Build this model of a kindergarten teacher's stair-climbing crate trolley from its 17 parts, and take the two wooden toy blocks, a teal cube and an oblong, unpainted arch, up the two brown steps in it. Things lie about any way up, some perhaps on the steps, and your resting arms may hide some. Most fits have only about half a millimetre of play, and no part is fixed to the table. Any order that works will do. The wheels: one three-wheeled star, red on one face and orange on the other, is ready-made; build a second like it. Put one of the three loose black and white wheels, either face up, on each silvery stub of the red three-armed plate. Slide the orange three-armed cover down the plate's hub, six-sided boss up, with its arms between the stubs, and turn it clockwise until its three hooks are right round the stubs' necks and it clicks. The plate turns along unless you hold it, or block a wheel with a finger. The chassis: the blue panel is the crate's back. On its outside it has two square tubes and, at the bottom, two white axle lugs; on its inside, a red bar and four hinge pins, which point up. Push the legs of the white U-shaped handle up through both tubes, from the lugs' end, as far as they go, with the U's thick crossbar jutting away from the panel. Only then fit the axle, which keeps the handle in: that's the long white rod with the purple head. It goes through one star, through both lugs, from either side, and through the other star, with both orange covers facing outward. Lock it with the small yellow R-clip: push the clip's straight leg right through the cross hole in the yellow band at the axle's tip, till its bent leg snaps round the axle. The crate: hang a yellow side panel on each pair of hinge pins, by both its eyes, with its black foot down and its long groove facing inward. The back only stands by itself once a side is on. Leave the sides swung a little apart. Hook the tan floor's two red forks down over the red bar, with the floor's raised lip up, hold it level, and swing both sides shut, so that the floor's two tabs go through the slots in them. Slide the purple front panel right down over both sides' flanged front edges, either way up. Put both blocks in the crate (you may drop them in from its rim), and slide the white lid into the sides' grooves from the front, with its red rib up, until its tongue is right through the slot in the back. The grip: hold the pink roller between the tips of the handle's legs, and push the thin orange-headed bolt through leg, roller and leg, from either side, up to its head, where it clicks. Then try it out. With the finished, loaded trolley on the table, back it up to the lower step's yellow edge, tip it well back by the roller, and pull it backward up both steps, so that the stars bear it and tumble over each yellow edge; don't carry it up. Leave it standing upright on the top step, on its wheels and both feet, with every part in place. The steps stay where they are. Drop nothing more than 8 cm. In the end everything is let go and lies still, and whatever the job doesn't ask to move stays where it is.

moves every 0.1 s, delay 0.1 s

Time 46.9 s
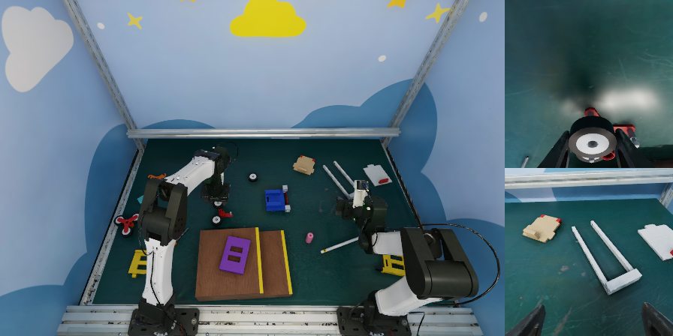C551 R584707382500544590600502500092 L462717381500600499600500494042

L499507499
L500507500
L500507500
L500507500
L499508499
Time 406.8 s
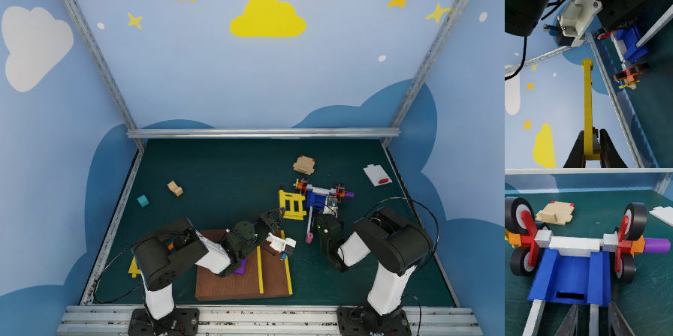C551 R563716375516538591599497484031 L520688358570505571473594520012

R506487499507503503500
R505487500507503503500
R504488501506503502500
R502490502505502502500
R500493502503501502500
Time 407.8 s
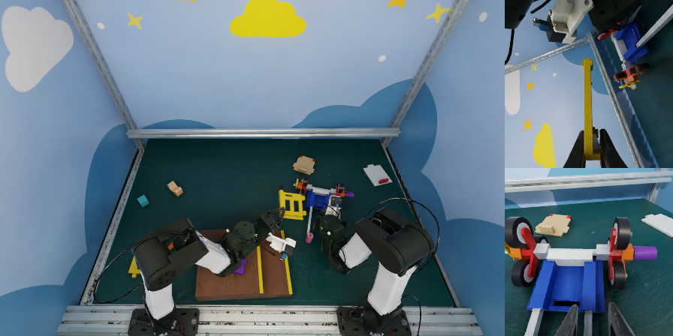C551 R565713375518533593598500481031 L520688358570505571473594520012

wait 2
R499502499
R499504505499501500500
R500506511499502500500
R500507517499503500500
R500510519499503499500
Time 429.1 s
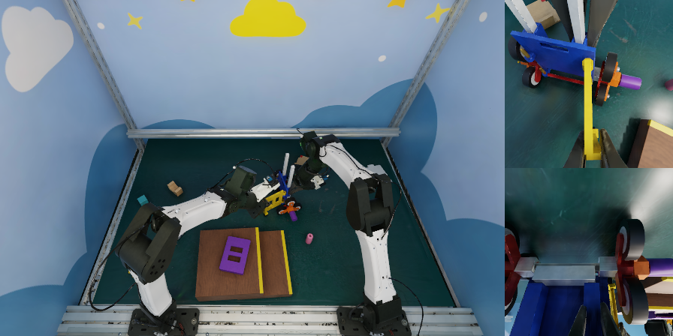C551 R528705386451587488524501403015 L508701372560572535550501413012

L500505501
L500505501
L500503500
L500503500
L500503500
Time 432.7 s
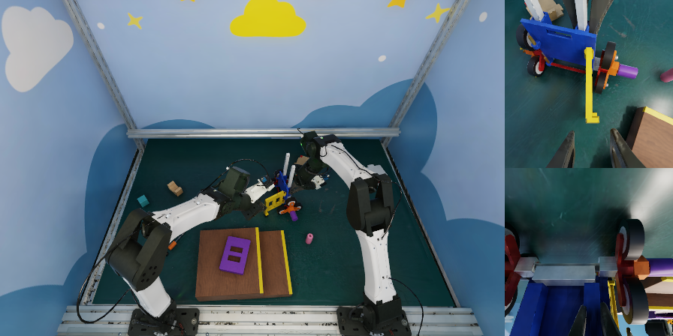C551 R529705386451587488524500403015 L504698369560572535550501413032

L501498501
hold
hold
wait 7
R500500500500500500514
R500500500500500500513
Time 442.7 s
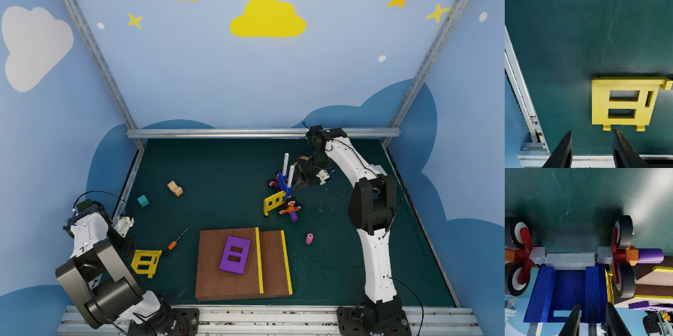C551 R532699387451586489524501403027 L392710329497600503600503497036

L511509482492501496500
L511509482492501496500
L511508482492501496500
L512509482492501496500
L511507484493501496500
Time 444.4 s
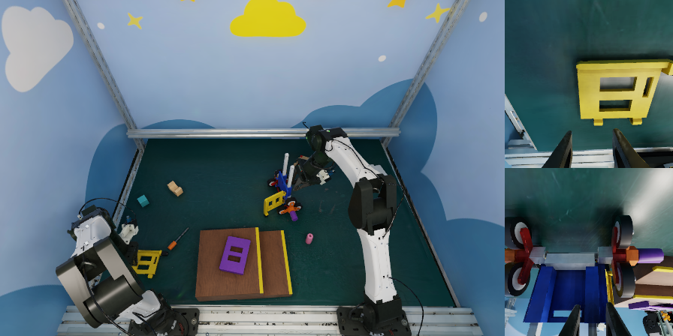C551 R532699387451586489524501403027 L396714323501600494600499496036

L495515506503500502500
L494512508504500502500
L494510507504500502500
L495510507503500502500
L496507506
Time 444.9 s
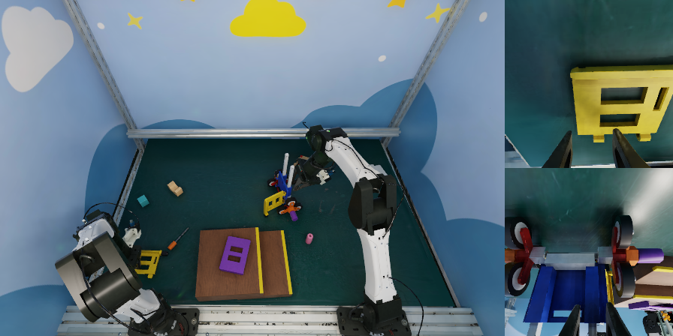C551 R532699387451586489524501403027 L396720323501600494600499496036

L496507505
L496507505
L497508504
L497506504
L497505504
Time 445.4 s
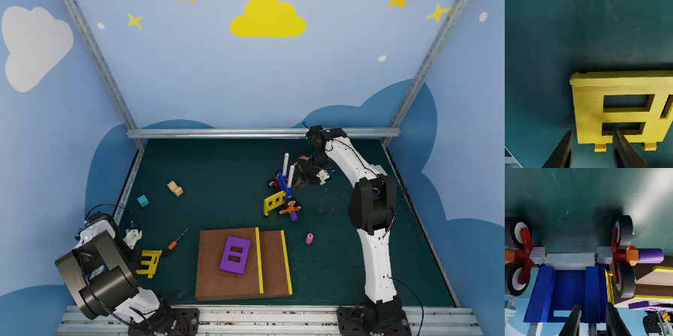C551 R532699387451586489524501403027 L396722323501600494600499496036

L497505504
L497505504
L497505504
L497505504
L497505504
L497505504
L497505504
L497505504
L497505504
L497505504
L497505504
L498504503
L499503502500500500500
L498504502501500500500
L498506503
L497507504
L497508504502500501500
L497508504
L497508504
L497508504
L497508504
L497508504
L497508504
L497508504
L497508504
L497508504
L497508504
L497508504
L497508504
L497508504
L497508504502500501492
L497508504502500501492
L496508504502500501495
L496508504
L496508504
L497508504
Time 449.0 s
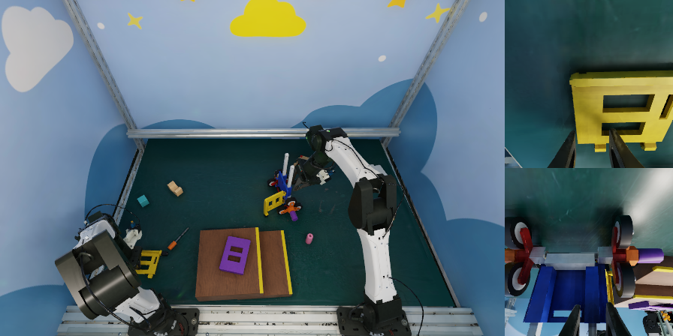C551 R532699387451586489524501403027 L396722323501600494600499496030

L497508504
L497508504502500501471
L497508504502500501471
L498509503501500501489
L499506501
L499506501
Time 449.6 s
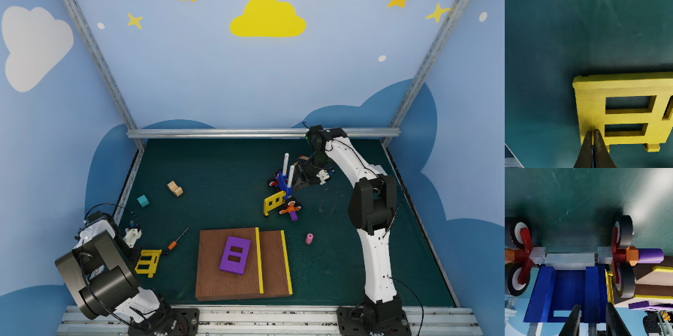C551 R532699387451586489524501403027 L395722324500600496600500496000

L499506501
L500495499500500500500
L502484497498500499500
L502477497
L501470499
L499475501
L499482500
L500489499
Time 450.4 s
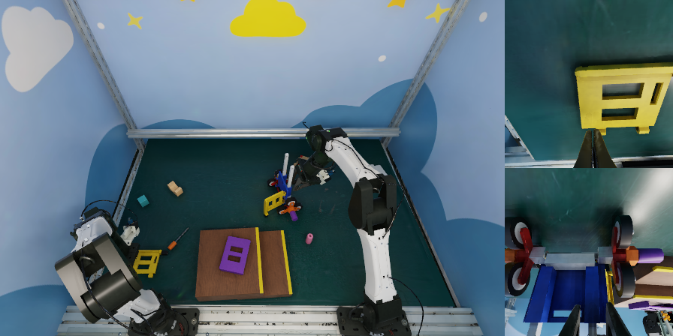C551 R532699387451586489524501403027 L396716323501600494600499496000

L500491500
L499491502
L498491502
L497492503
L497494503
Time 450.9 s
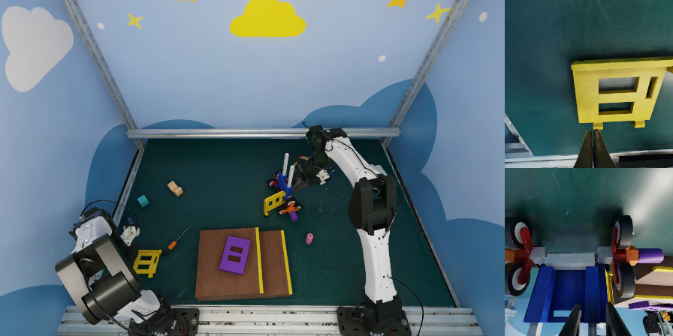C551 R532699387451586489524501403027 L396715323501600494600499496000

L499497501
hold
hold
L500500500501500500540
L500501500501500500540
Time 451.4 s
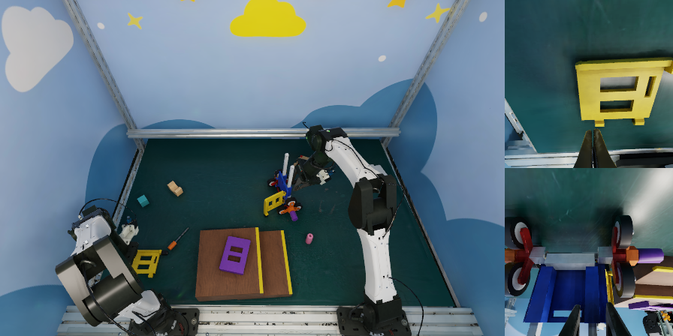C551 R532699387451586489524501403027 L396714323501600494600499496008

L500501501500500500525
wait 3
L499495502501500500500
L498490505502500500500
L498490505
L499492505
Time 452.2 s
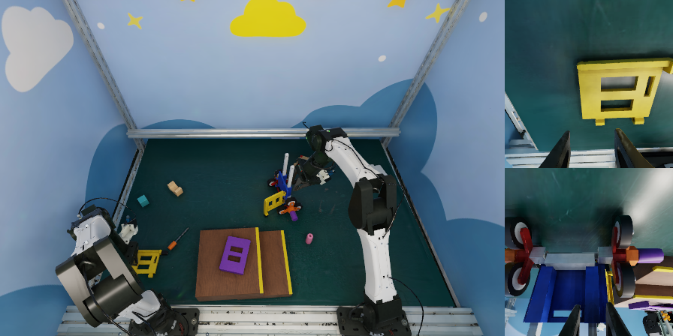C551 R532699387451586489524501403027 L395712324500600495600500496040

L501496502
L501497502
L500497502
L500497503
L500497503
L500498503
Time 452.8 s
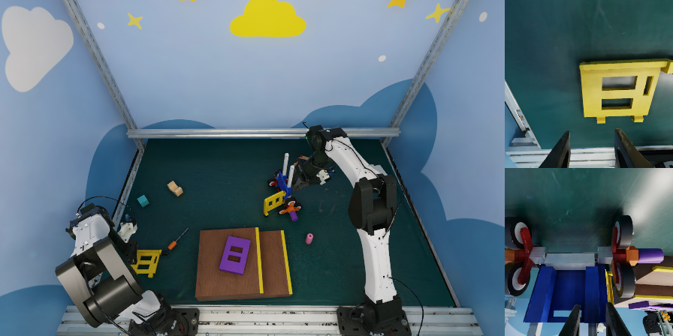C551 R532699387451586489524501403027 L395712324500600495600500496040

L501499502
hold
hold
hold
hold
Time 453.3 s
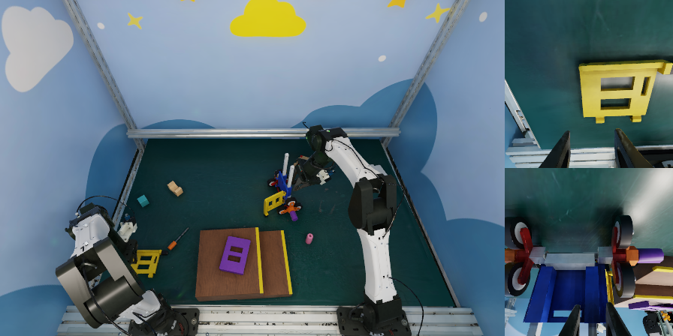C551 R532699387451586489524501403027 L395711324501600496600499496040

hold
L500506500
L500511500500499500500
L500518500
L501523499500498500500
L501523499
L500521500
L499519501
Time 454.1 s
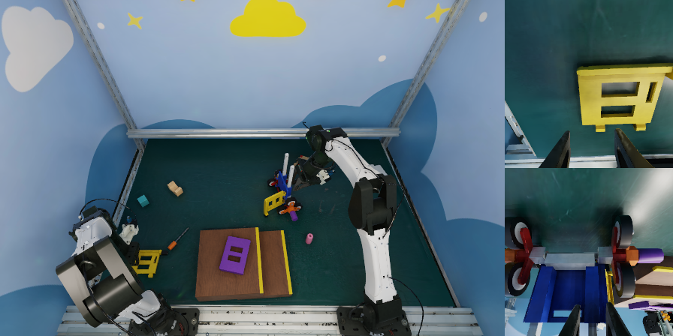C551 R532699387451586489524501403027 L395715324500600497600500496040

L500518500
L501516499
L501516498
L501516498
L501517498
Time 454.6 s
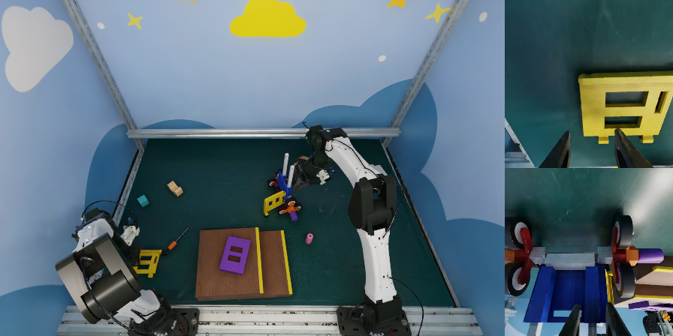C551 R532699387451586489524501403027 L395719325499600498600501497040

L502514498
L502511498
L502509498
L502509497
L502509497
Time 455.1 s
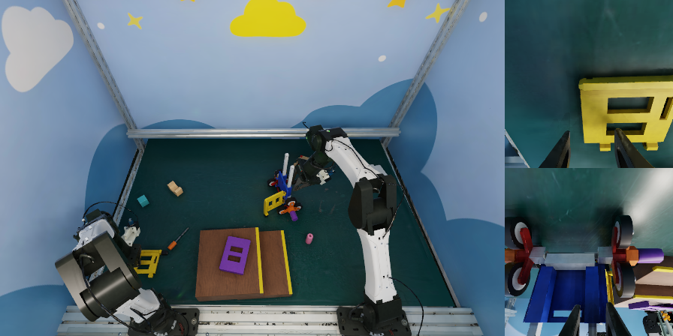C551 R532699387451586489524501403027 L395720325499600498600501497040

L502508497
L501504498
hold
hold
hold
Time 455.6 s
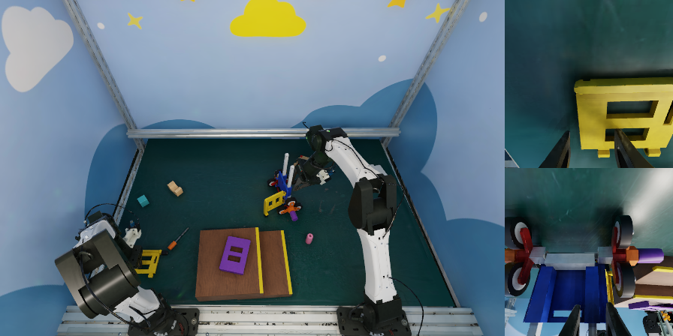C551 R532699387451586489524501403027 L395722324500600497600500497040

hold
hold
L501501500
L501502500
L501502500
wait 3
L500501500500500500488
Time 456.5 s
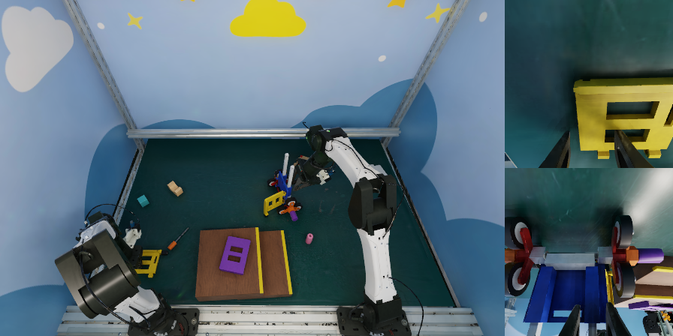C551 R532699387451586489524501403027 L395723324500600497600500498040

L500500500500500500488
L500500500500500500493
hold
hold
hold
L499500500500500501472
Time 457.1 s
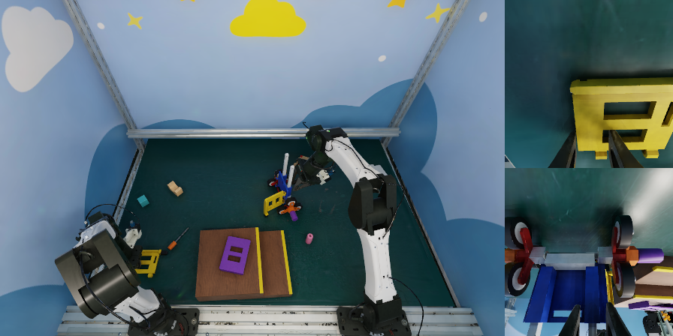C551 R532699387451586489524501403027 L396723324501600497600499498029

L499500500500500501472
L500500500499500500478
L499500500499500500478
L499500500499500500478
L499492499
L499483499
L499476499
L499470501
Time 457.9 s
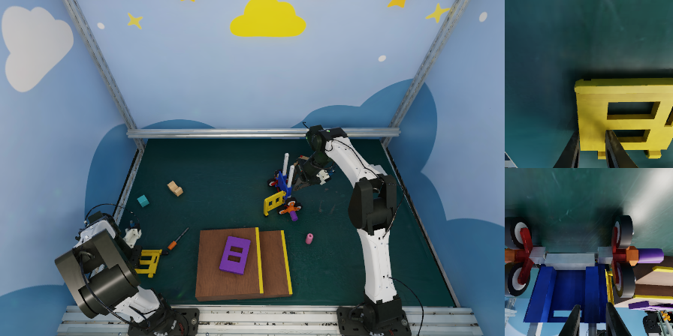C551 R532699387451586489524501403027 L395722324501600496600499498023

L500475500
L501483499
L502489497
L501491498
L500491499
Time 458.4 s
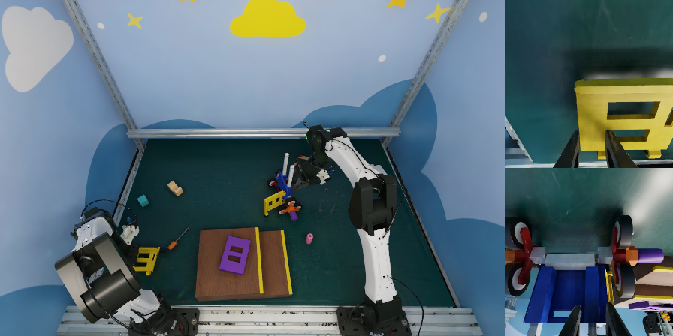C551 R532699387451586489524501403027 L395717324501600495600499498023

L499491500
L499492501
L499494501
L499497501
L500500500
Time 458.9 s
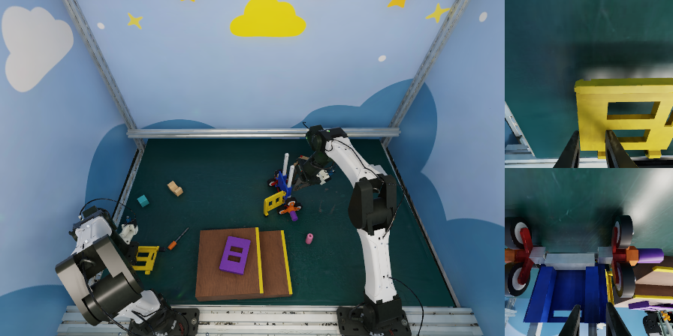C551 R532699387451586489524501403027 L395715324500600496600500498023

hold
hold
hold
R503494501 L500486503501501500490
R506488503 L501471505502502500490
R507487503 L500470506502502501490
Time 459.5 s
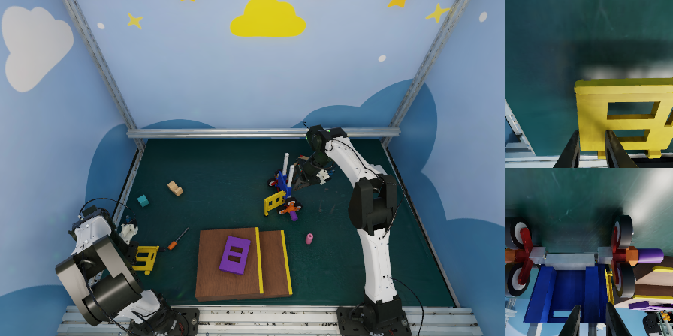C551 R532698387451586489524501403027 L395712325500600496600500498023

R513475504502500501500 L507470513505508500490
R518470501501500501500 L516474518507514498490
R516460498504499502500 L519480523508517497490
R513456494507498504500 L518485526511517497490
R509457489507497505500 L517490526511517497490
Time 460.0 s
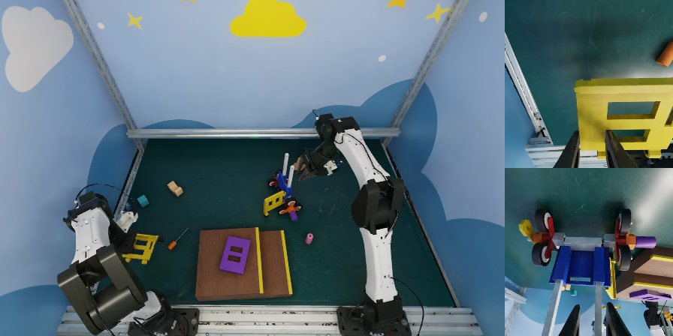C551 R537686390450586495522507403027 L397702332498600505599503485023

R503449485513492507500 L519493530513519497490
R499442483518489508500 L520491536516521498490
R497453486515490507500 L515492532514517499490
R494462485515487507500 L516491534516518499490
R491471485515483507500 L519490537517519499490
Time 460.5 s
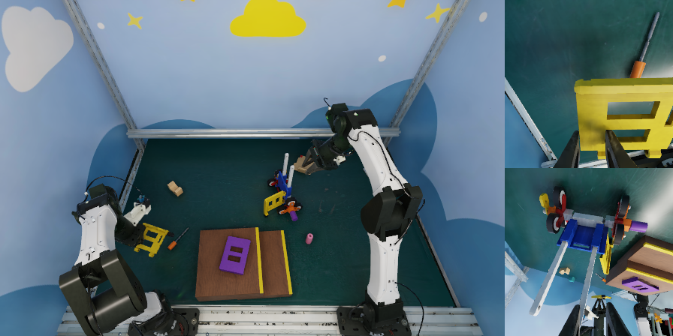C551 R538669385445584504530524408027 L404700339503599515594502466023

R489474484517479507500 L524488541520523499490
R488470484520477507500 L527487543521524499490
R488469485522477507500 L528487542522525499490
R486470484522476507500 L530488540521525499490
R484473484522475506500 L532489537521525498490
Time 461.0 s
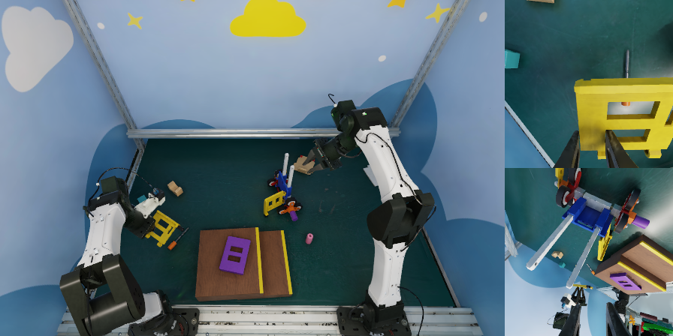C551 R537662380441580506548541422027 L413697351509595531581511443023

R483476485522474506500 L535489535521526498490
R483478485522474506500 L537489532521526498490
R484479485522474506500 L538487532522526498490
R485479485522474506500 L539485530522526498490
R484479485523474506500 L539484528523526498490
